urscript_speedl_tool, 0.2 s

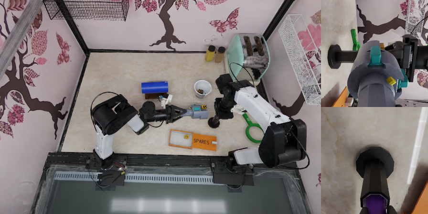R 276 770 348, 0 100 0, 1 0 -100, 18. L 98 757 357, 99 6 13, 6 -100 -2, 34. Camera 875, -2 89 46, 100 2 0

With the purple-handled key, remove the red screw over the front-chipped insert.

speedl(in_tool([0.000, 0.000, 0.000, -0.03, -0.02, -0.02]), a=5) # right
rq_move(162) # right
speedl(in_tool([0.000, 0.000, 0.000, 0.00, 0.00, 0.00]), a=5) # left
rq_move(255) # left
